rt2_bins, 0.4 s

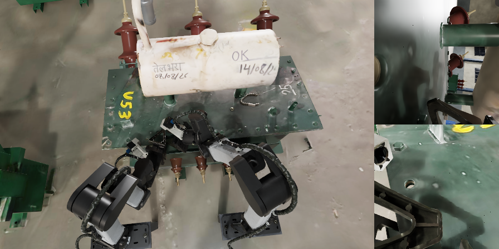R 342 39 14, 28 81 -51, 91 -39 -11, 45. L 336 57 21, 90 -37 -22, 21 -8 98, 77. Camera 58 -22 803, 38 -2 -92, -10 -100 -1

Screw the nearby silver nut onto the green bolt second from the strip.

0 128 128 126 131 127 175 128 128 128 129 128 128 128 46
